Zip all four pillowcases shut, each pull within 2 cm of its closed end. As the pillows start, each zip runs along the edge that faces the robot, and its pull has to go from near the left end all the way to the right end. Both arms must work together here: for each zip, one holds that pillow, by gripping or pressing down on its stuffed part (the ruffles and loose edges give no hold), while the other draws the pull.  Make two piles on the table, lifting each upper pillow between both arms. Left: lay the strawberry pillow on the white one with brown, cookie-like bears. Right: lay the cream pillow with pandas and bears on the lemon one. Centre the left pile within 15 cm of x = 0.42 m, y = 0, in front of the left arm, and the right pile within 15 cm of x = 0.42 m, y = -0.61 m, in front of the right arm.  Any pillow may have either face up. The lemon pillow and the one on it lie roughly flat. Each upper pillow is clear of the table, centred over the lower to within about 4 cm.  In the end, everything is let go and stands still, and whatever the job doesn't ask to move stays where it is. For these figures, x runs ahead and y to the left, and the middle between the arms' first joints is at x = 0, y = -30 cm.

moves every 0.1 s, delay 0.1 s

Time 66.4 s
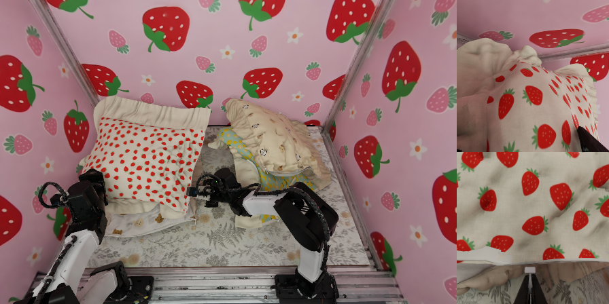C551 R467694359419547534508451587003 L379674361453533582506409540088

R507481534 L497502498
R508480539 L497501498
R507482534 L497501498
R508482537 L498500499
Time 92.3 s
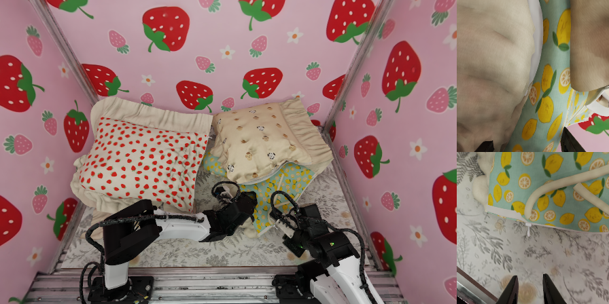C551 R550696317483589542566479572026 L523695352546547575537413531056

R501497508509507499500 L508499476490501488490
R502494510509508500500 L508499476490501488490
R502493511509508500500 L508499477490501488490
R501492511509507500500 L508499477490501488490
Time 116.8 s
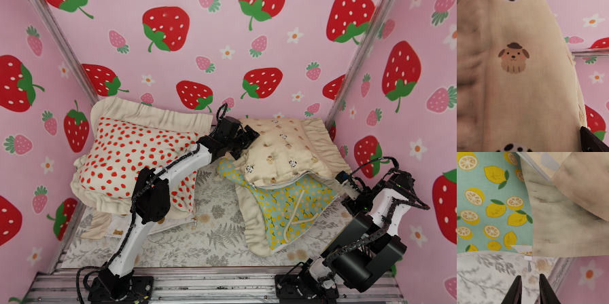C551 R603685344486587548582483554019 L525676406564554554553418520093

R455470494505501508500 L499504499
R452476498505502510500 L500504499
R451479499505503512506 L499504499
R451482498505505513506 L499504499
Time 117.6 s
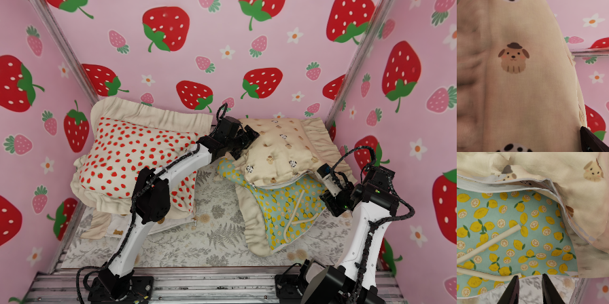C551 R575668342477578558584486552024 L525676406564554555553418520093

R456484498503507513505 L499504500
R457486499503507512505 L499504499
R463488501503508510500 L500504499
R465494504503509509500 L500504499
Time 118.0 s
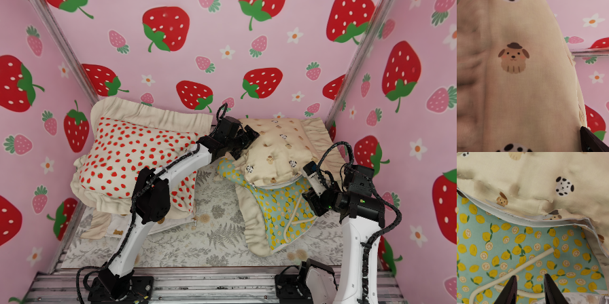C551 R561663340470574560585492553028 L525676406564554555553418520093

R466499507504511508500 L499504499
R475501509504511506500 L499504500
R476503512504512506500 L499504500
R476503515506513506500 L500504499
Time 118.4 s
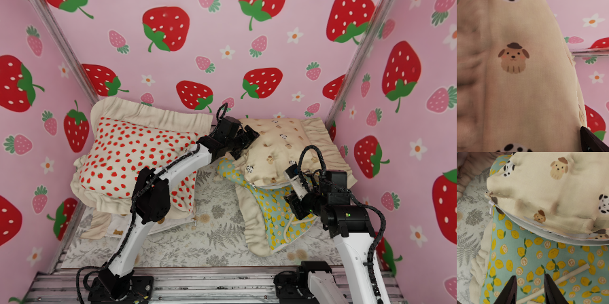C551 R547664339465572560585497553028 L525676406564554555553417520093

R478502514507511505500 L500503499
R477501515508511506500 L500503499
R479498517509512506500 L499504500
R476498516509510506500 L499503500
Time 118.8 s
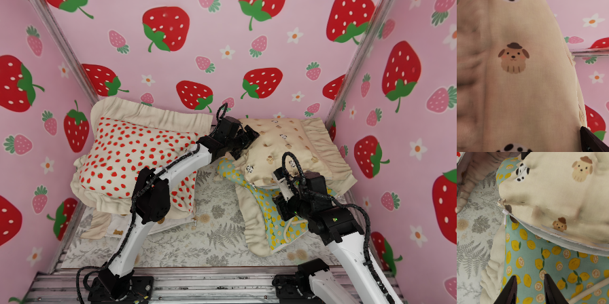C551 R538667339465570562586499550028 L525676406564554555553417520093

R485495515508510505500 L499503499
R489495516507510505500 L500503499
R489495515507509505500 L500503499
R487497512506507505500 L499503499
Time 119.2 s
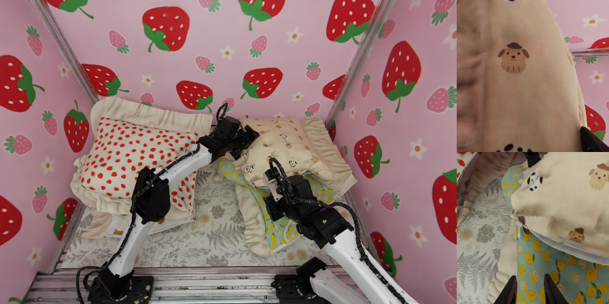C551 R531669340465568565588500547028 L525676406564554555553417520093

R488497511506506505500 L499503499
R491496511506506504500 L499503499
R491495511506505504500 L500503499
R491495510506505504500 L499502500
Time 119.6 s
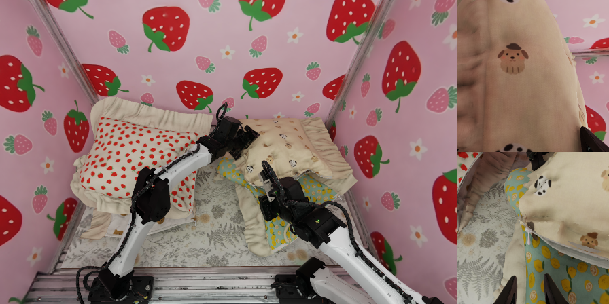C551 R528670341466567566589501546028 L525676407564554555553418520093

R491496509505504504500 L499502500
R491496508505504504500 L499502500
R494495508505504504500 L500502499
R496495508505504504500 L500502499
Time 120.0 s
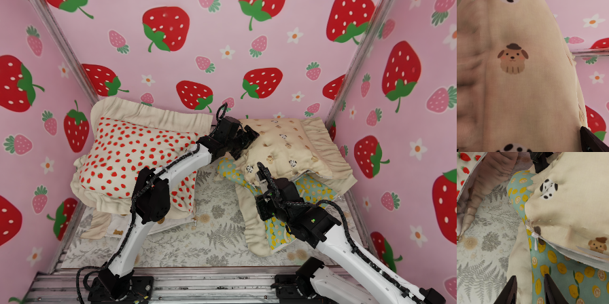C551 R525670341465566567589501545028 L525676407564554555553418520093

R499495508505504503500 L500502499
R499494507505503503500 L499502500
R499494506504503503500 L499502500
R498495506504503503500 L500502500
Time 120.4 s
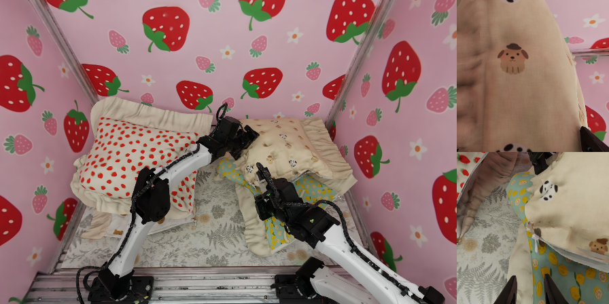C551 R525670342466565568590502544028 L525676407564554555553418520093

R498496505503502502500 L500502499
R499496504503501502500 L500502499
R500497502
hold
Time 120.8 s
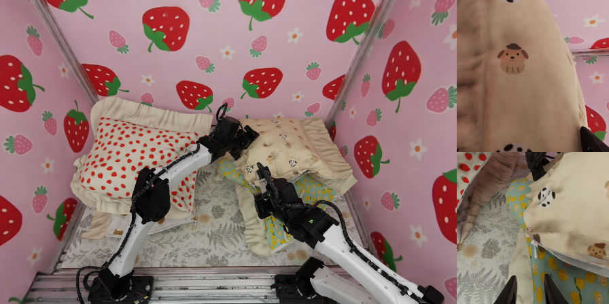C551 R524669343466563570591502542028 L525676407564554555553418520093

L499502500
L499502500
L500502500
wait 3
R499507507
R499512512500499499500
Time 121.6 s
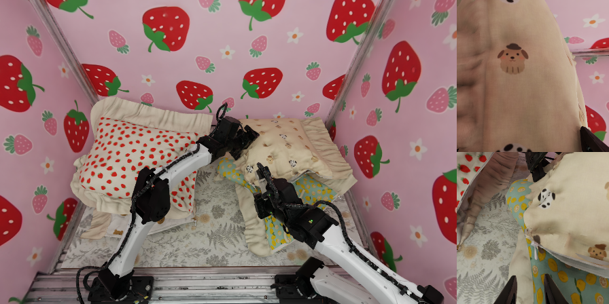C551 R524669344466562571591502542028 L525676407564554555553418520093

R498513514
R496511513
R494506511502497500500
R494503510502497500500
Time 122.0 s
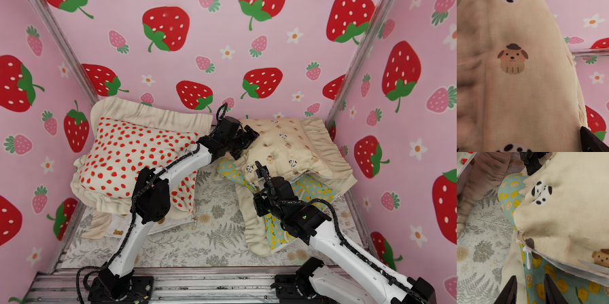C551 R525675347468564570591501541028 L525676407564554555553418520093

R495501509502497500500
R495503509502497500495
R495503508501498500495
R495504508501498500493
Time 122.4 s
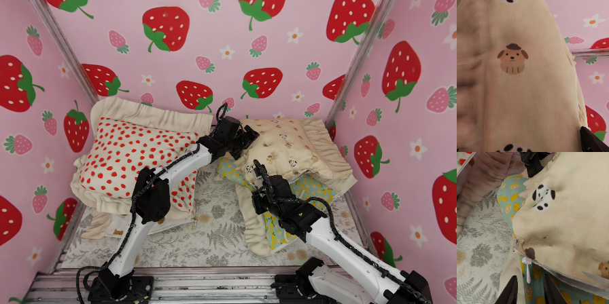C551 R523676350468563570591501542026 L525676407564554555553418520093

R495503507501498500495
R497501505501498501492
R498500503501498501493
R499500502
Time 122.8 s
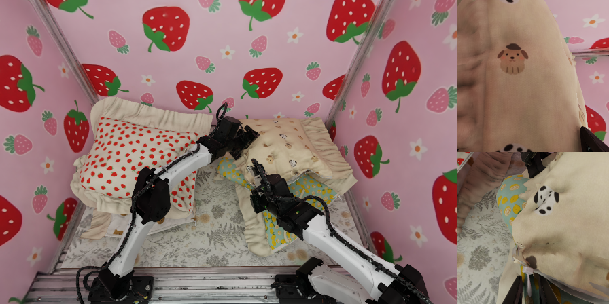C551 R523677351467563570591501542016 L525676407564554555553418520093

R498500501
hold
hold
R499500500500499499495
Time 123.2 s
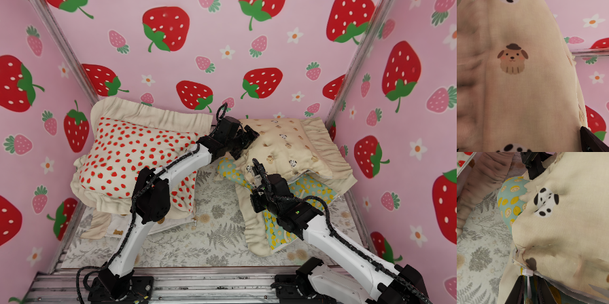C551 R522677352466562570591501543014 L525676407564554555553418520093

R500501500500499499495
R500500500500499499495
R500500500500500500495
R500500500500500500495
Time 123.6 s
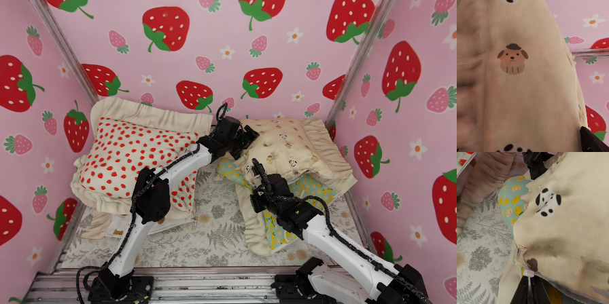C551 R522677352466563570590500543004 L525676407564554555553418520093

hold
hold
hold
R500500500500500500506
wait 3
R515500501
R530501503
R534501503
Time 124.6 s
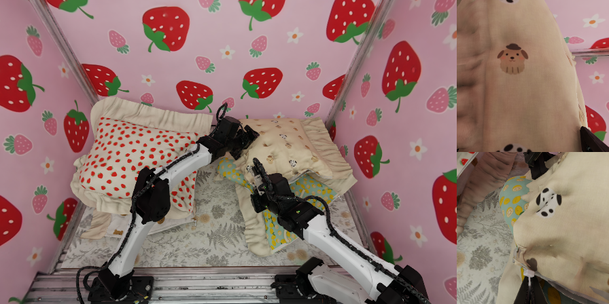C551 R525677352465563569589501545003 L525676407564554555553417520093

R538501503499501499500
R539501503498501498500
R535501502497501498500
R537501502496500498500 L499500499
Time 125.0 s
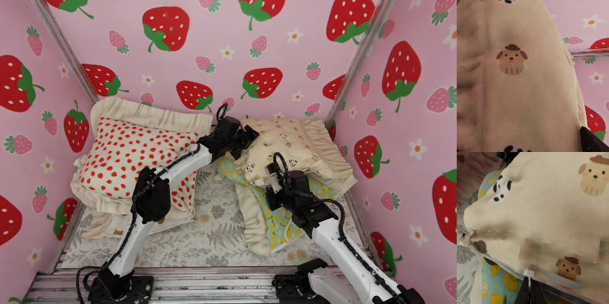C551 R537678354465563569590502544003 L525676407564554555553417520093

R540501502494500497500 L499500499
R536501501494500497500 L499500498
R536499500493499496500 L499500498
R538499500492499495500 L499500498
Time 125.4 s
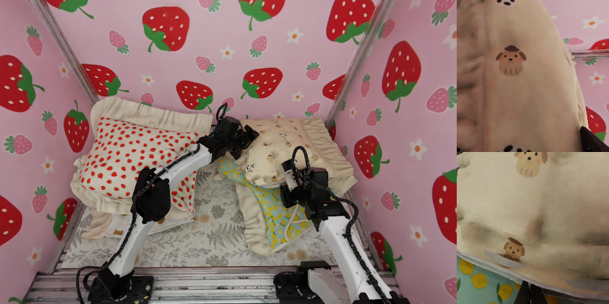C551 R549678356466566567590502543003 L525676407564554555553417520093

R535500499492499496500 L500500498
R536501499491499496500 L501500497
R538504498490499495500 L501499497
R535504498490500495500 L501500497
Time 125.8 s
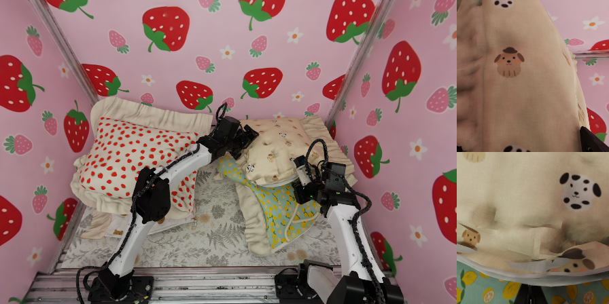C551 R560677357468570563590502544003 L525677408563554555553417520093

R537504497490500495500 L501499497
R540504496490500495500 L501499497
R536504496490500495500 L501499497
R537504495491500496500 L501499497
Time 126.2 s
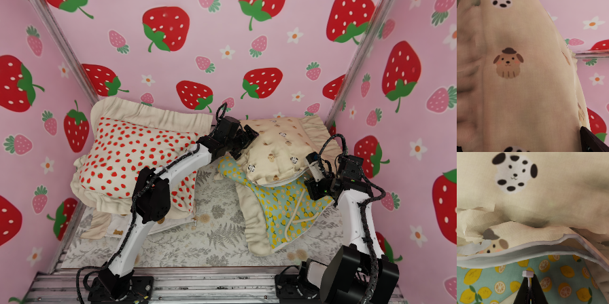C551 R572678360470575559590502543003 L525677408563554555553417520093

R538504495492500496500 L501499497
R535504494492500497500 L501499497
R532504494493500498500 L501500497
R526504493494500498500 L501499498
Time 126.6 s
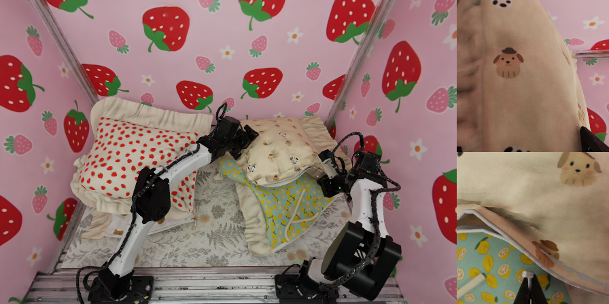C551 R583678361472578556590501543003 L525677408564554555553417520093

R523503492494500499500 L501499497
R519502492494500499500 L500499498
R512500492495500499500 L500499498
R510500492495500500500
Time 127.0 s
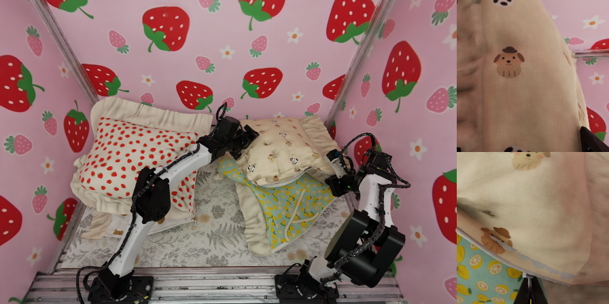C551 R591679362473579556590500543003 L525677407564554555553417520093

R509500492495500500500 L500499498
R510500492495501500500
R509499492496501501500
R509499492496501501500
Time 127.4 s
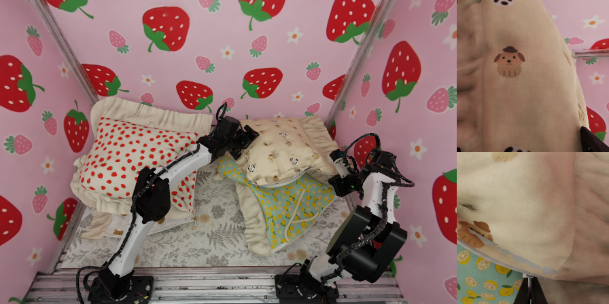C551 R594680362474579555590499544003 L525677407564554555553417520093

R510499493496501501500
R506498493496501501500
R503498493496501501500
R501498493496501501500
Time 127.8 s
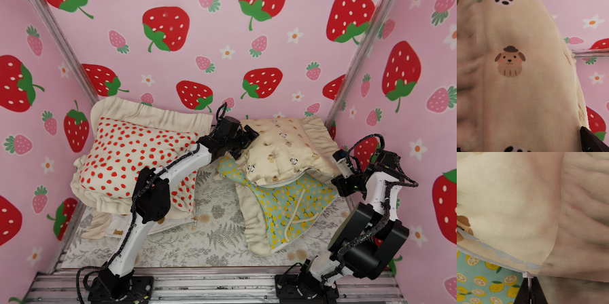C551 R597680362474580555590499543003 L525677407564554555553417520093

R500498493496501502500
R500498493496501502500
R500498493496501502500
R499498493496501502500
R499499494497500501500
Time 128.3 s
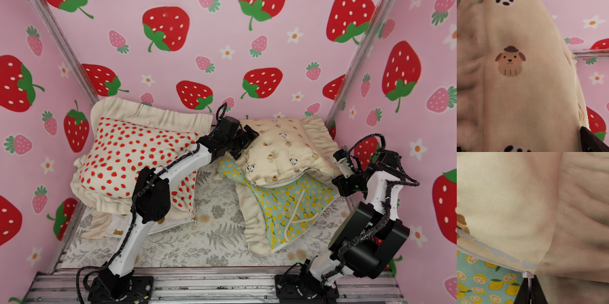C551 R597679361474580553590500544003 L525677407564554555553417520093

R500500496
R501501497
R502501499
R502500499
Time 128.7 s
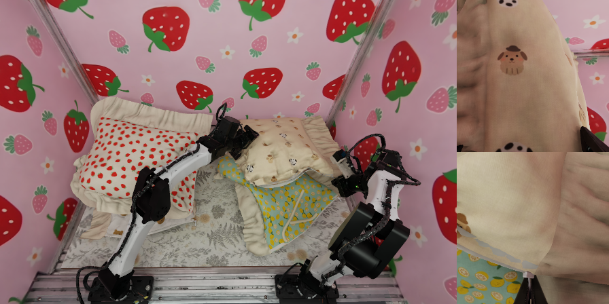C551 R596679361473581552590502544003 L525677407564554555553417520093

R502500500
R502500500
R502500500500501500517
R502500500500501500517
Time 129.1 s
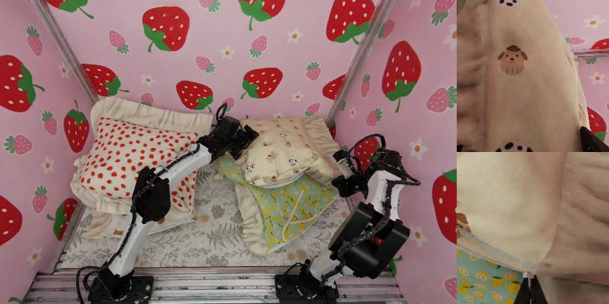C551 R596679360473581552590502544006 L525677407564554554553417520093

R501500502501500500510
R494499506502498501500
R494499506502498501500
R495499505
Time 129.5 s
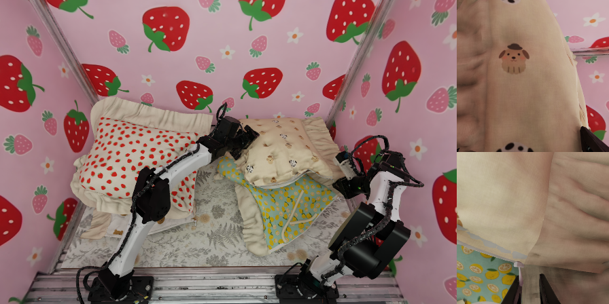C551 R598680359475582551591502541019 L525677407565554554553417520093

R496486504
R497474503502499502500
R498468507501503507494
R496469511499506513494
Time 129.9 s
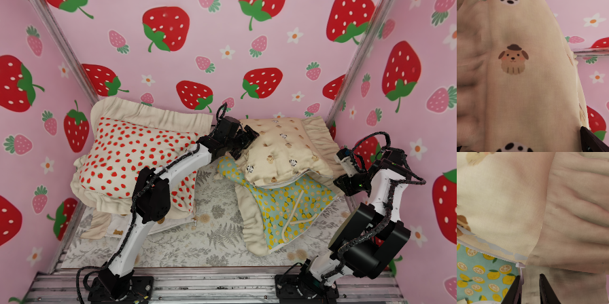C551 R599675360476582553591500541018 L525677407564554554553417520093

R493477516497510520490
R490483519495513525493
R487487523495514528490
R486488526495515529494
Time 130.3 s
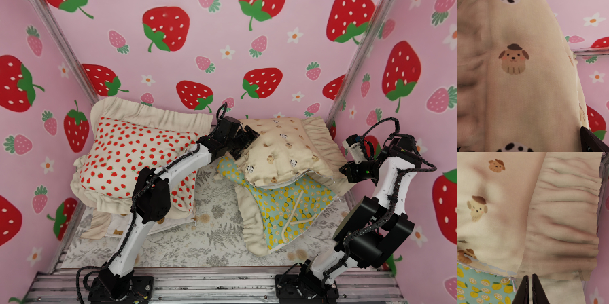C551 R600666367471578555594513532003 L525677407565554554553417520093

R486495531495516529500
R486501535495516529500
R487506538496516529500
R490506542498517528500
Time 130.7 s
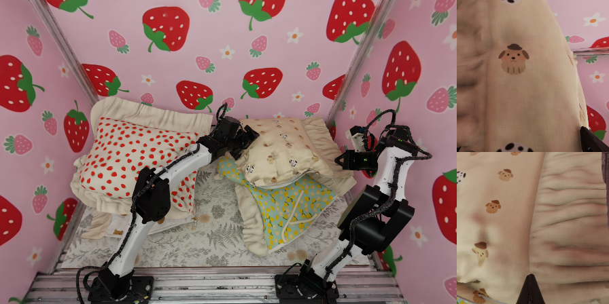C551 R598666377460572556591538516000 L525677407565554554553417520093

R492504544499517526500
R493502546500517526500
R494501548500517525500
R495502548500517525500
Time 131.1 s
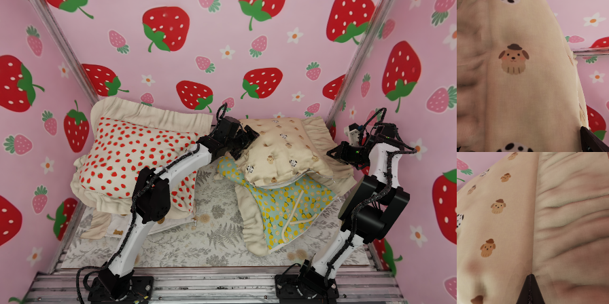C551 R596670390454564561580559498000 L525677407565554554553417520093

R496502549500517525500
R496502549500516525500
R498502551501516524500
R499504551501515523500
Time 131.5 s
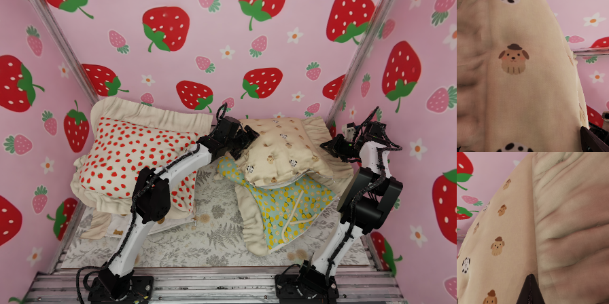C551 R594674405450555567560578481000 L525677407565554554553417520093

R500501542502512518500
R501504541502511516500
R502505542503511516500
R502505538503509513500
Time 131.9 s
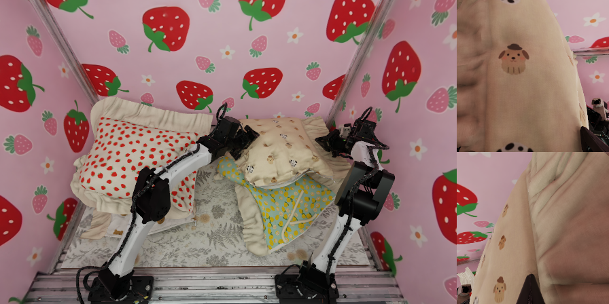C551 R594678416450548572544586473000 L525677407565554554553417520093

R501517530503506510500
R501525523503503507500
R501528519503502505500
R500531514502500503500
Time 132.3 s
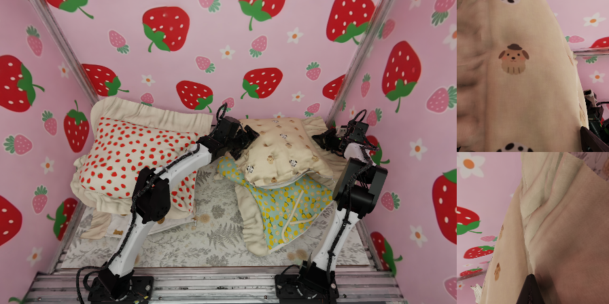C551 R595686425451543576531590469000 L525677407565554554553417520093

R498529509502499502500
R497524506503498501500
R497521503503498500500
R496520502503498500500
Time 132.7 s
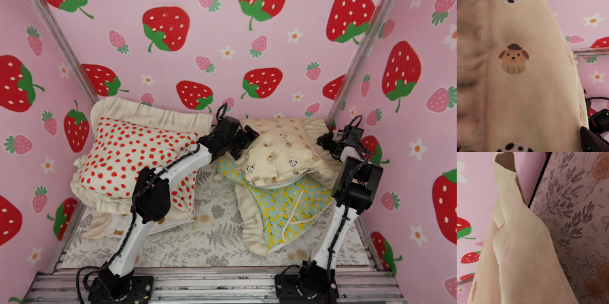C551 R595692427450542576529590469000 L525677407565554554553417520093

R496519501502498500500
R496518501
R496518500
R496518500
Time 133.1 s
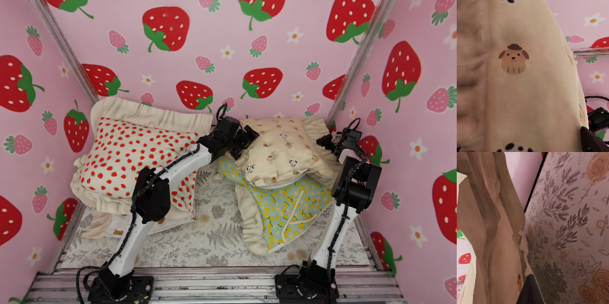C551 R595695427450541576530591470000 L525677407565554554553417520093

R495518500500497501500
R496516499
R496513499
R496508500
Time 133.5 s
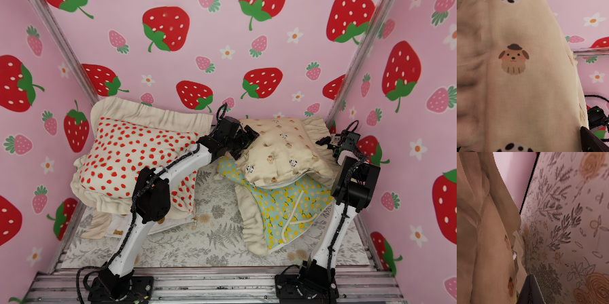C551 R595699427449542576529591469000 L525677407565554554553417520093

R497504500
R497504500
R497505500
R497505500
R498504500
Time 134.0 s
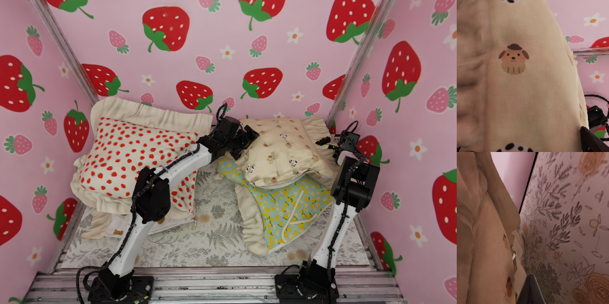C551 R595700427449541575528591470000 L525677407565554554553417520093

R498503500
hold
hold
R500502499
